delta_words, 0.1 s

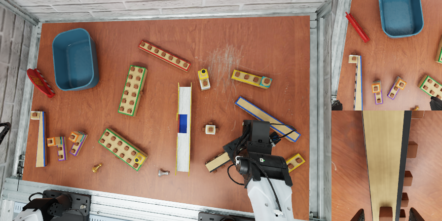R 128 651 -79, -1 100 0, 53 1 -85, 50. L -519 386 1, -4 86 50, 100 0 7, 93. Camera 696, -16 98 10, 99 17 0

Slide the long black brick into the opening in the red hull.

R right 0 close 4 L right 0
